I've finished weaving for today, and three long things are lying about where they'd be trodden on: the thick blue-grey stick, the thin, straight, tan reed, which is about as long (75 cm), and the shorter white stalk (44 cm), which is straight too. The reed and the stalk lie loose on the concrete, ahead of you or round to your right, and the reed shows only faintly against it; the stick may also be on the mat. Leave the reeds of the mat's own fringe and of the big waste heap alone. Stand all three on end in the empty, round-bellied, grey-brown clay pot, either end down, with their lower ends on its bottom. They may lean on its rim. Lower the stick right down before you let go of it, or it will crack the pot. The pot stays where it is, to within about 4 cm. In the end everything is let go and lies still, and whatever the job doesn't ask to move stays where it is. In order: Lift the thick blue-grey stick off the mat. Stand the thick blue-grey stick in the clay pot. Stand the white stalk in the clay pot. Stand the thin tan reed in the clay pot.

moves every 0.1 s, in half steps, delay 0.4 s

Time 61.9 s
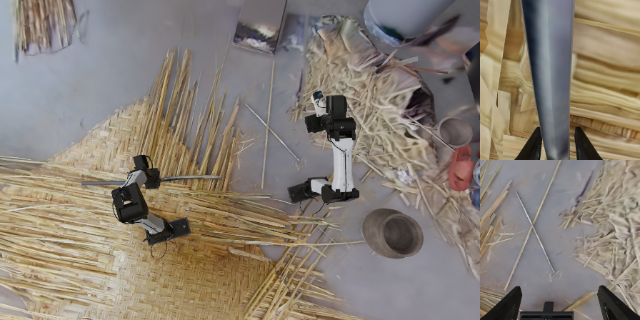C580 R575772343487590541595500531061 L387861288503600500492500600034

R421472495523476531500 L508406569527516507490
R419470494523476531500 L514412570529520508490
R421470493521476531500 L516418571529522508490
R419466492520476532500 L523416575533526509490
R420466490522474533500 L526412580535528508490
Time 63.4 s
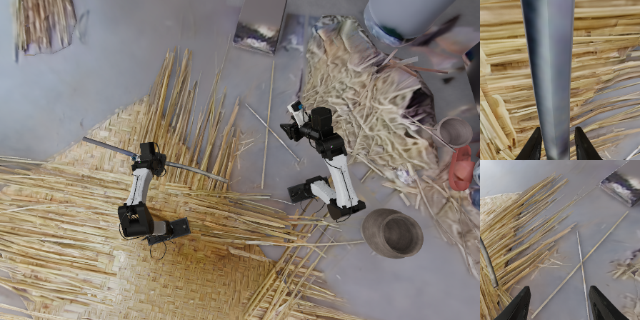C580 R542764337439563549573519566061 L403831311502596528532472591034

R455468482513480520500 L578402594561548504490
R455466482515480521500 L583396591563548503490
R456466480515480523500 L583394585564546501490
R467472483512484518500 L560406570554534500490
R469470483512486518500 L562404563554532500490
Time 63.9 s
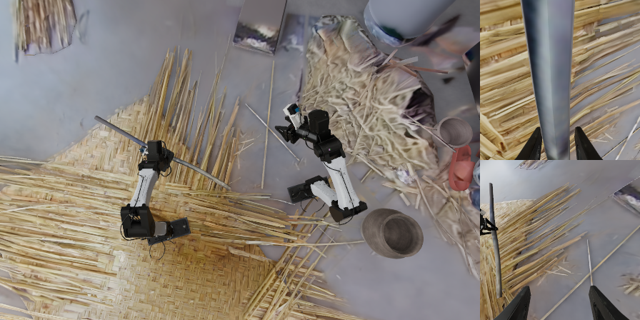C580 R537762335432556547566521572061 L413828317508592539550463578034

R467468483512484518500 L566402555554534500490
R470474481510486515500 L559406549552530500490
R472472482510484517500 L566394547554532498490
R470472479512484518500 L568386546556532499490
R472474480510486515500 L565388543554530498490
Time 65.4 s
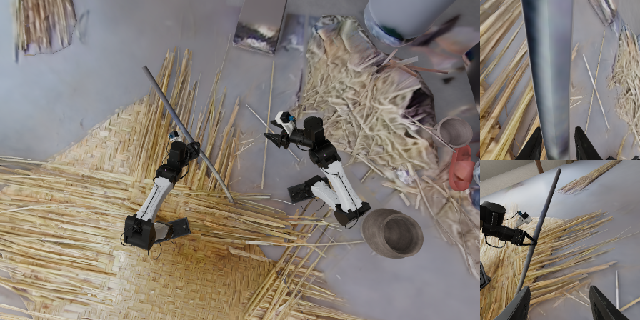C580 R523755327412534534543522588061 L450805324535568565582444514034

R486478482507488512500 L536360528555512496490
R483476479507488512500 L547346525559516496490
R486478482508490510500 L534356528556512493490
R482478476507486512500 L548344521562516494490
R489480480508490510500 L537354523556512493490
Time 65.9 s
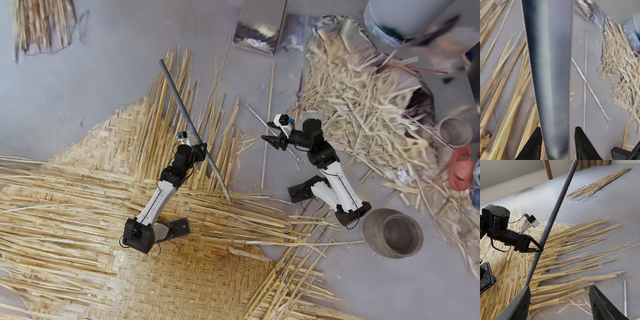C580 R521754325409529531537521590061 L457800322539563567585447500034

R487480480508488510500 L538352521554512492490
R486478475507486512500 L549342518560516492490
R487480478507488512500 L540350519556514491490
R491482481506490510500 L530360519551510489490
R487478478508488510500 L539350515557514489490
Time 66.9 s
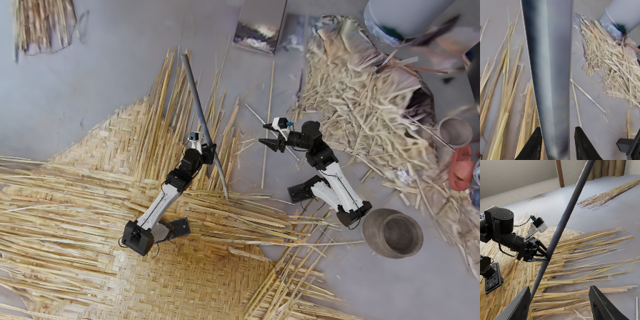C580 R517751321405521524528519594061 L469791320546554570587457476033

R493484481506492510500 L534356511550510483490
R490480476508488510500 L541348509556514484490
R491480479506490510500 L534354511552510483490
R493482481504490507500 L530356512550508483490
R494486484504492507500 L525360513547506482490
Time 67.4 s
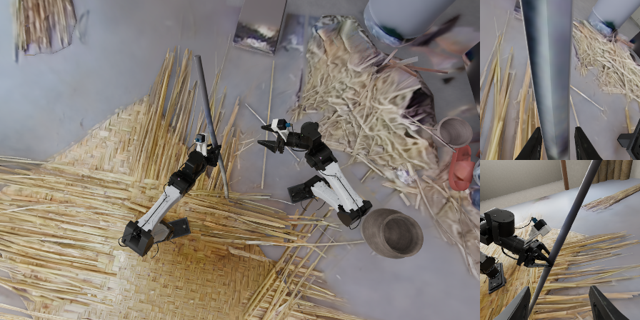C580 R516750320404519521525519595061 L474787318550550571586461466033

R491482479506490510500 L544356506554512484490
R491484479506490510500 L540360507552512483490
R488480474507486512500 L561352498559520483490
R492480477508488510500 L544360506553514481490
R491482479506490510500 L542364507551512481490
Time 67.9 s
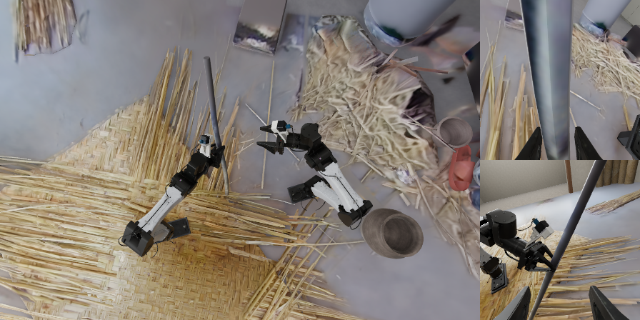C580 R515749319403516518521518596061 L478784318553546571585466459033

R492480475508488510500 L554368500553516481490
R491480473508488510500 L563370497555520482490
R493480473508488510500 L569370492557522482490
R494480476508490510500 L555372496553518481490
R496482478506490510500 L547370496549516478490
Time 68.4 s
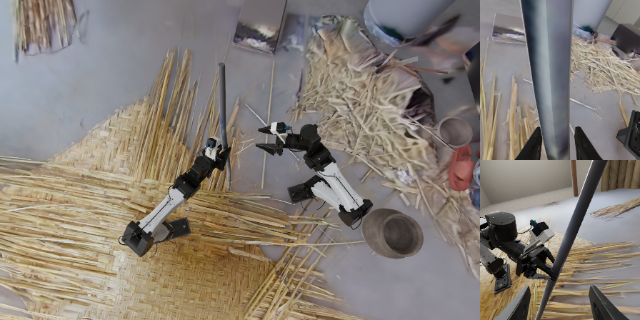C580 R513748316402513514516517597061 L485779315559539571581473448033

R496482478506490510500 L540370497548514476490
R495484480506490510500 L540372497546514475490
R495484480504490507500 L536376497544512475490
R495486480504492507500 L534380499542510476490
R497484481504492507500 L532382496540510476490
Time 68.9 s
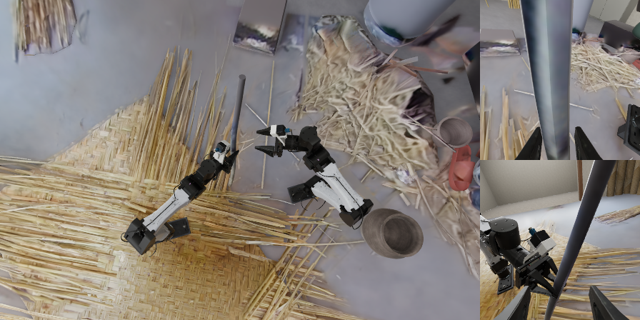C580 R512747314401509510511515598061 L494778312565533568575482437033

R497486482504492507500 L530382496538510475490
R498486483504494507500 L530382496538510473490
R498488485503494505500 L523382498537508473490
R498490485503494505500 L518384501534508474490
R499490487503496505500 L514386502532506474490
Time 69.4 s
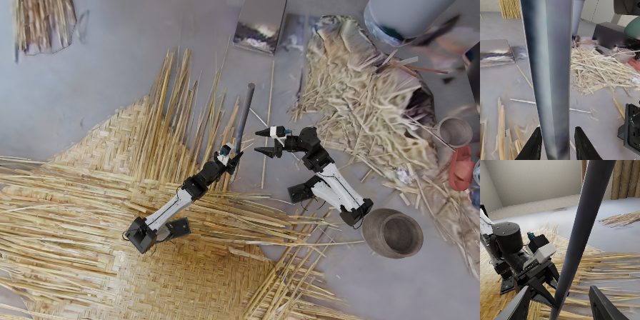C580 R511746312400506507508513599061 L498777310569529567572486432033

R499490487503496505500 L514388502532506474490
R499492489503496503500 L514388502530506473490
R501492490 L512390501530506475490
R500492492 L512396501528506474490
R502494492 L508412502525504478490
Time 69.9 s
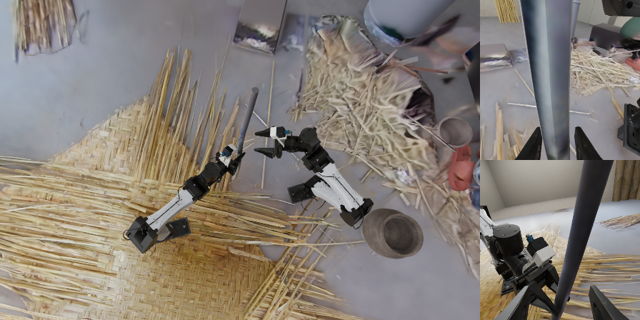C580 R511745312400505506507513599061 L500775310570527567571488430033

R501496496 L502434501519502482490
L500454500514500487490
L498466499508500492490
L496476499506498493490
L496484499
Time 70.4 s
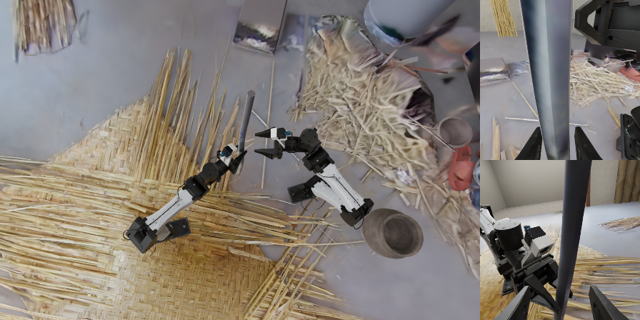C580 R511744310400504505505511599061 L502766310573516566568489428033

L496490499
L496496499
hold
L498504499
L500506500
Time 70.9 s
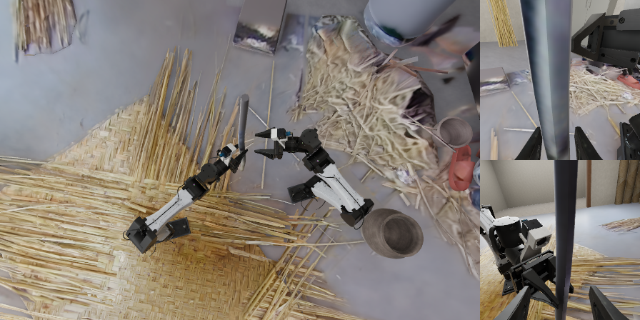C580 R511744310400504505505511599061 L502762310574510567567490427033

L500506500
L500506500
L500506500
L500506500
L500506500
L500506500
R476502504 L500506500
R455502506 L500506500
R450498507 L499506502
R457488513505506504500 L498506501
R467476516509508506500 L499506502
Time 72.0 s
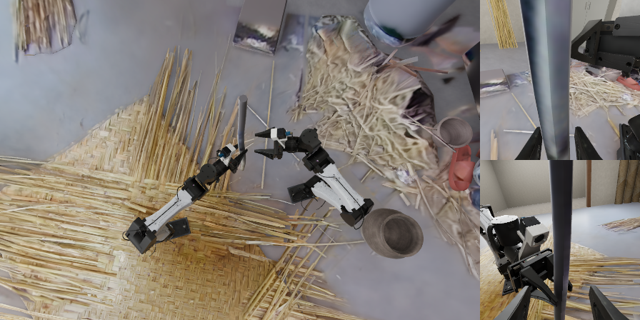C580 R511744310400504504504512599061 L502761310574509567567490427033

R473460509512508509500 L500506500
R475460508510506509500 L500506500
R483466508510506509500 L500504500
R486470506508506508500 L500504500
R486470506508506508500
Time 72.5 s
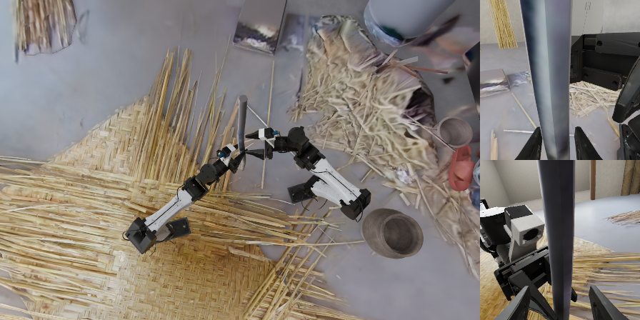C580 R501749310400508501502515599061 L502761310574509567568490427033

R482472505506504508500
R481472507507504506500
R484470506506506508500
R491468504508506508460
R495468503506504508460
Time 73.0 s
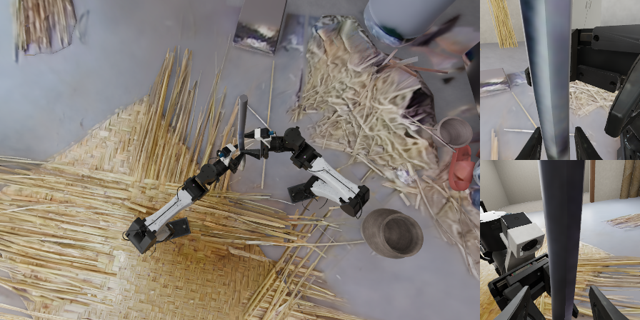C580 R498749311400507502503513599061 L502762310574510567568490427033

R498470506506504508460
R498470501506502508468
R498470501506502508468
R498470501506502508468
R498470501506502508490
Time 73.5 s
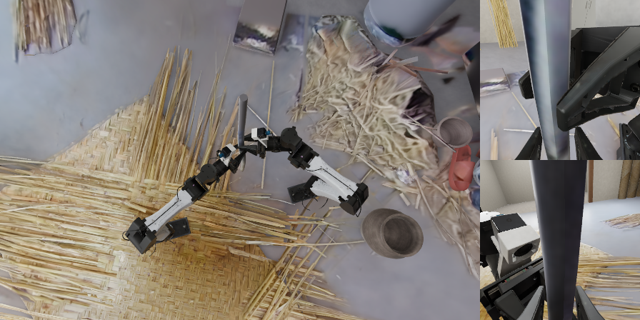C580 R496749311400508503504513599033 L502762310574510567568489427033

R500470500504502507490
R502474501504502507490 L502504501
R502476501505502505490 L502506501
R502478499505500505490 L502508501
R502480499505500505490 L502510501
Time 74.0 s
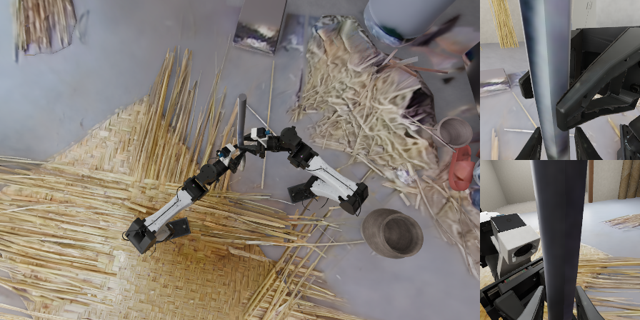C580 R495748312400507503504512599033 L501761310573509568568489428033

R502482499503500505490 L502512501
R502484499503500505490 L502512501
R502484499503500505490 L502512501
R502486499 L502514499
R502486499 L502514499
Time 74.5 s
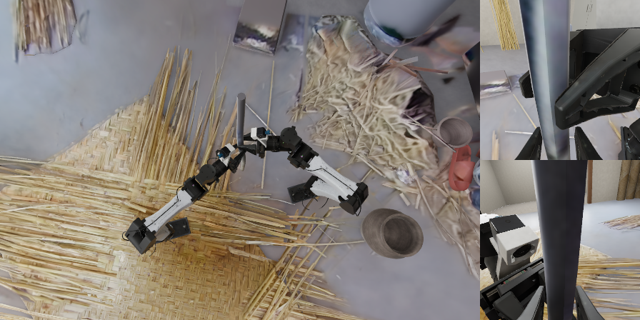C580 R495747312400507504505512599033 L501760310573507568568490428033

R502486499 L502514499
R502486499 L502512501
R502486499 L502512499
R502486499 L502512499
R502486499 L502512499
R502486499 L502512501
R502488499 L502512501
R502488499 L502512499
R502488499 L502512499
R502488499 L502512499
R502488499 L502512499
R502488499 L502512499
R501490498 L502512501
R501490498 L502512501
R502490499 L502512501
R502490499 L500512500
R502490499 L502512501
R501490498 L502512499
R501490498 L502512499
R501492498 L500510500
R502492499 L500510500
R502492499 L500512500
R502492499 L500510500497502503522
R501492498 L500508500498502501522
R501492498 L500508500498500501520
R495542505493500488490 L495470505508494492500
R478602519481500470490 L492436506517494484500
R472620526477502465490 L492432506517494484500
R503602534477508469490 L476430489517494484500
R541570538484514475490 L460432472515496483500
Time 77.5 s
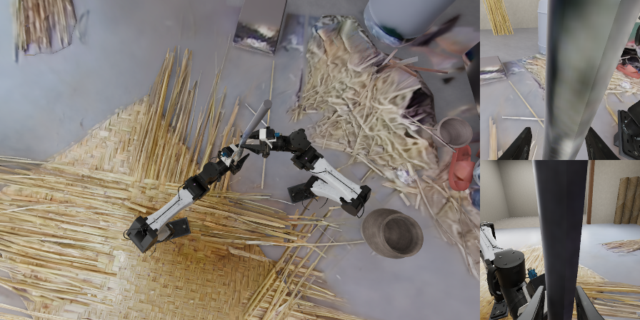C580 R499730308401489503503501600032 L502770309574520564567489426054

R554532531490514485490 L457440468514496487500
R563498526498516493490 L452456464509496490500
R564488524499518496490 L452472464506496493500
R562490530499520496490 L447488460
R566488539500524494490 L445490460
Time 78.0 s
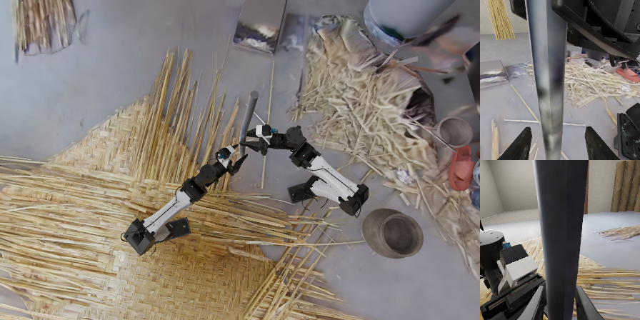C580 R502740318401499513513507599032 L497763305575513565567489426054

R566482539499526496490 L443490459
R567476537499526496490 L447496460
R570468532503528497490 L450502463
R573464528503528497490 L455504467
R572466526503528497490 L458506472
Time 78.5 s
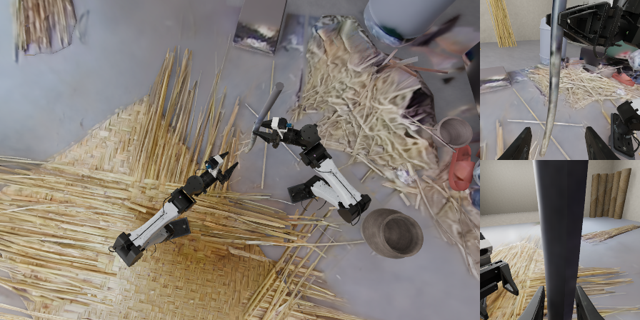C580 R513736326404496527527503596032 L489759297575509566566490426054

R574468524503530497490 L471508484
R574472524503532497490 L483510495
R573474522501532496490 L492512506
R577472523501534496490 L494512507
R579470522501536496490 L494508507
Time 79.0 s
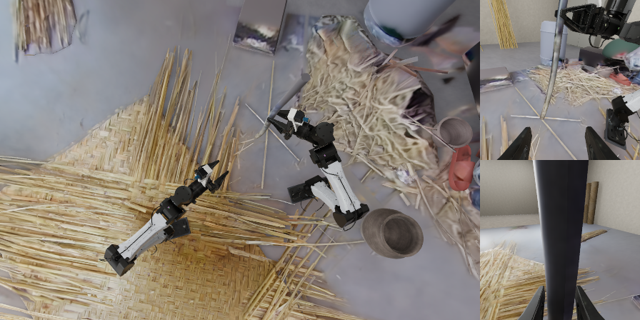C580 R527728335411492546546497589032 L481757289575508566566490426054

R576474519501534498490 L494508507
R578476517499534498490 L494506507
R581478516499536498490 L496502505
R575478512499534498490
R576478509499536498490
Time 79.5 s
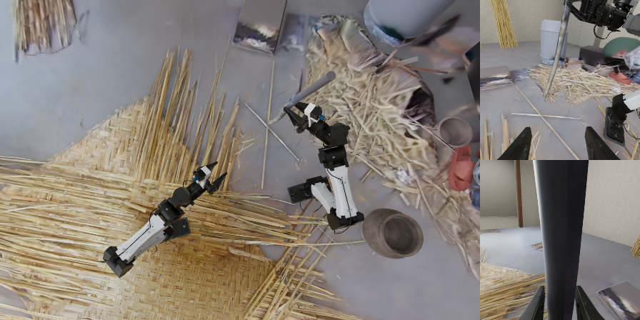C580 R542720341424487563565490576032 L480759289575509566567490426054

R579480507497536497490
R577482507497536497490
R579484505494538498490
R581486506494538498490
R578490505494536500490
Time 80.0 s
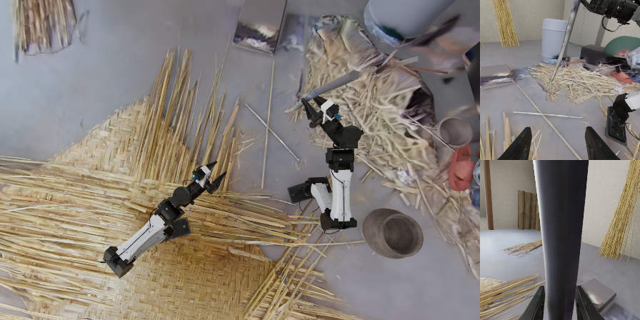C580 R557714345440483578580486559032 L479759290574510567567489427054

R582492504493538502490
R584496504491538502490
R580498503491536504490
R582498502491538504490
R585500499490538506490
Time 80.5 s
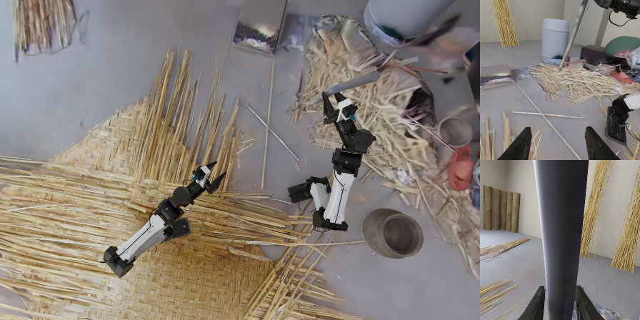C580 R573707346459480589591482538032 L479759290574510567567489427054

R582502497488536505490
R585502492490538506490
R585506492490538508490
R583508492489536509490
R585506486489538509490
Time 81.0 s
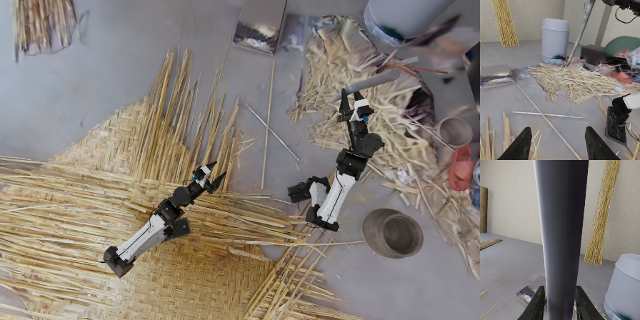C580 R590702345483477596597480512032 L479759290574510567567489427054

R586504480490540508490
R581508479490538508490
R582508473490538508490
R584508467492540508490
R576504465492536508490
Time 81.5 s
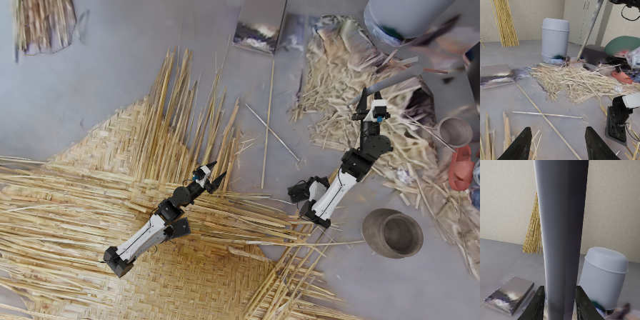C580 R605700344504477597598481491032 L479759290574510567567489427054

R573504460492538506490
R574504456492538506490
R570506457492536506490
R570504451492538506490
R569504446492538506490
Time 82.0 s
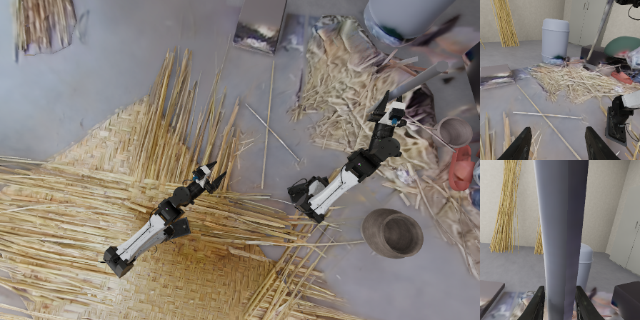C580 R621698339527477593593481468032 L479759290574510567567489427054

R562504448492536506490
R559504444492538506490
R558504439492538506490
R554506440492536506490
R553506434492538506490
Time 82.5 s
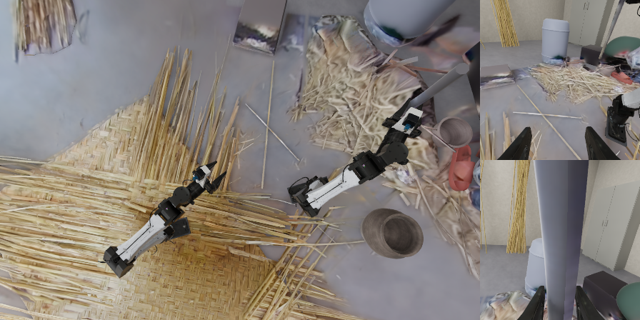C580 R635695329549476584582479446032 L480759290574510567567489427054

R550506431490538506490
R545506434492536508490
R542506429492538508490
R541508426494538509490
R538512430493536511490
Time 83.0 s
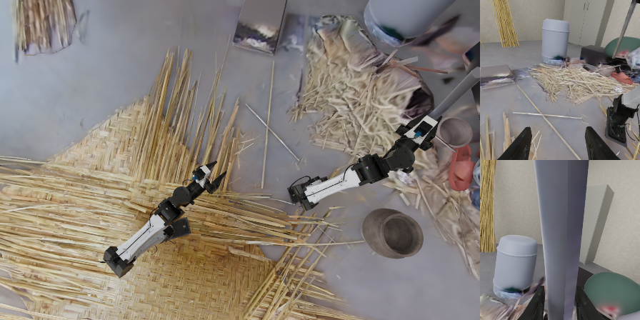C580 R646692317566475571567475430032 L480759290574510567567489427054

R538514423493538511490
R536516421492538512490
R532516422494536513490
R529518419496536514490
R527520418498536516490
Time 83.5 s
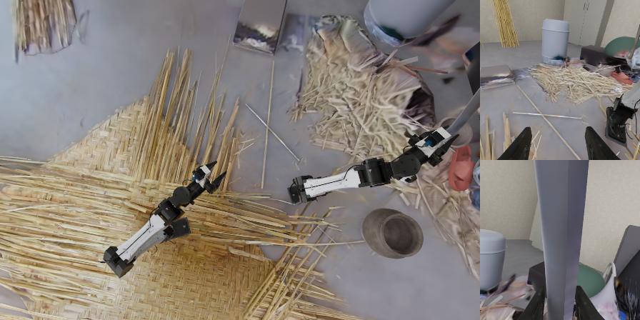C580 R654690303580475554548472417032 L480759290574510567567489427054

R524522420498536516490
R523524417500536516490
R521528415501536519490
R519528416503536519490
R512526441503526518490
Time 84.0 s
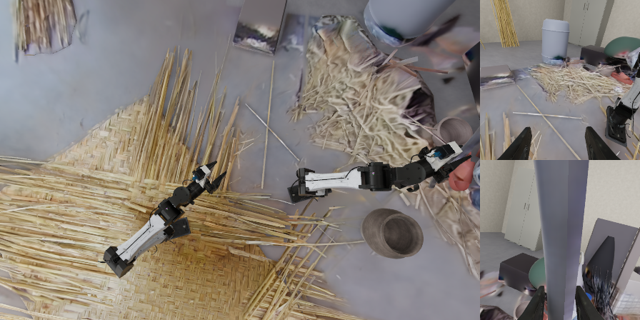C580 R660689286591476534526470408032 L480759290574509567567489427054

R507528452504520516490
R504528455504518516490
R503528453504518516490
R505528460506516516490
R503528468506514516490
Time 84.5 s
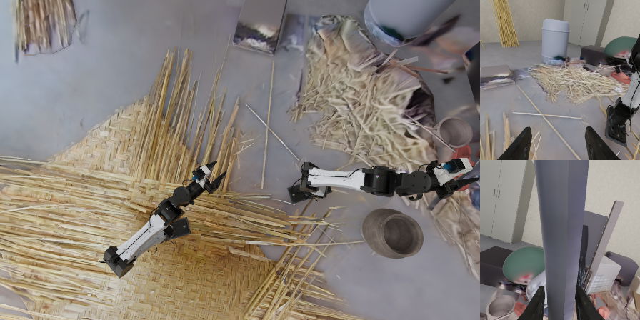C580 R664690273596479517510471405032 L480759290574509567567489427054

R501524473506512514490
R499522475505512514490
R497520474505512512490
R497520474505510512490
R498520477505510512490
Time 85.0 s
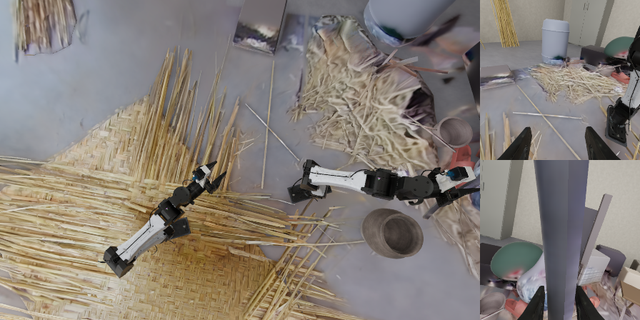C580 R665692266598482508502472404032 L480759290574509567567489427054

R498520485505508512490
R498520491505504512490
R497518495505504512490
R495518495505504512490
R495518496505504512490
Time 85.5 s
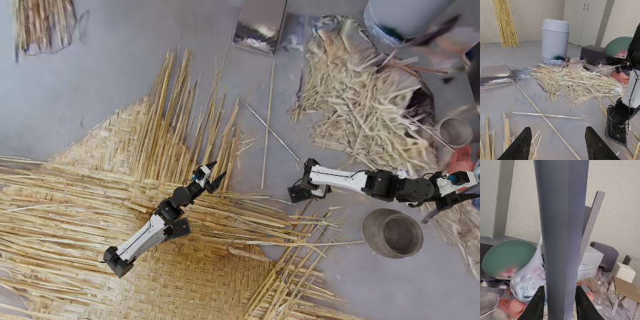C580 R666692262598483503498472404032 L480759290574509567567489427054

R495518495505504512490
R497518497504502509490
R499516498502502507490
R500514500502500507490
R500508500
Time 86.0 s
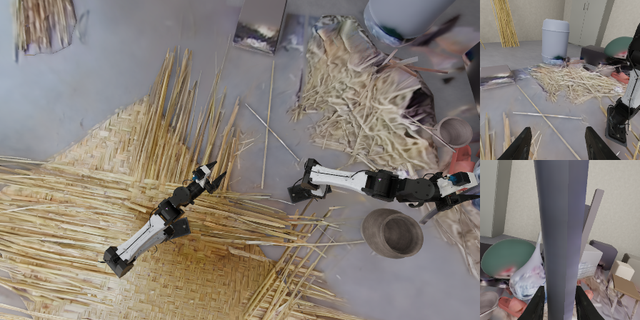C580 R665692262599484501497473404032 L479759290574509567567489427054

hold
R498496501
R498494501
R498494501
R498494501
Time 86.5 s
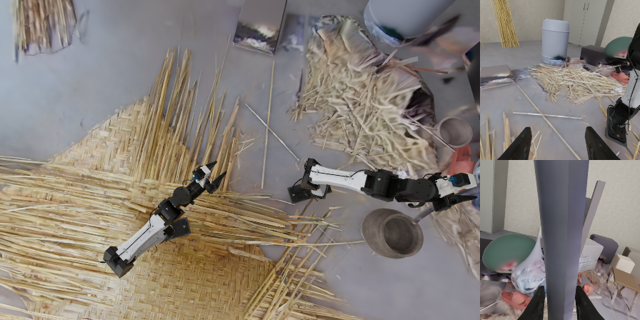C580 R666695261599489501498474403032 L479759290574509567567489427054

R498494501
R498494501
R499494504
R499496504
R499496502
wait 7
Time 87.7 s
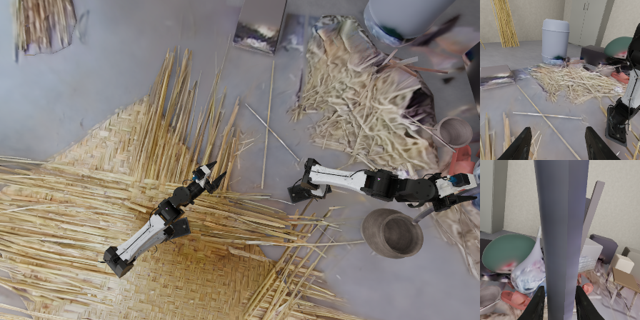C580 R665695261599488500497474403032 L479759290574509567567489427054

R506496471502512501490
R512490441501522502490
R513490439503522503490
R524508428508526510490
R531532424514526516490
R535540418518528519490
R537560419521526520490
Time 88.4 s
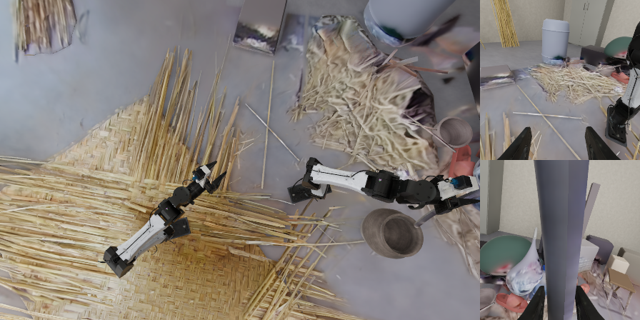C580 R666691256599486494491473404032 L479759290574509567567489427054

R537574425523524521490
R533576434522520518490
R533590439520518518490
R535600441520516518490
R533598447519516515490
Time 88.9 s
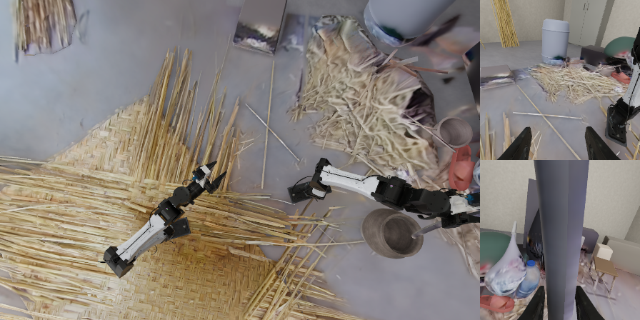C580 R671695243598493480479479404032 L479759290574509567567489427054

R528586452518516511490
R523576454515514506490
R520570456513514506490
R521572454513514506490
R520572456511514505490
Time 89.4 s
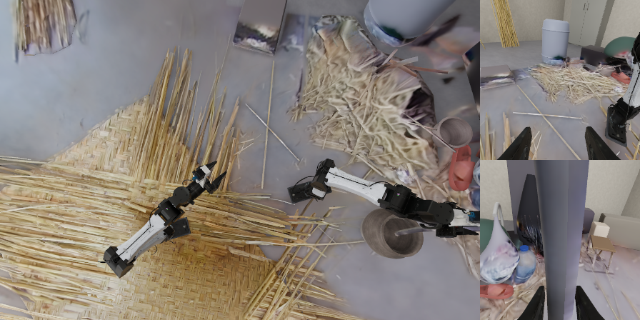C580 R677713233596508472473488404032 L479759290574509567567489427054

R522572456511512505490
R525582455512512508490
R525584453512512509490
R525584455512512509490
R524586457512512509490
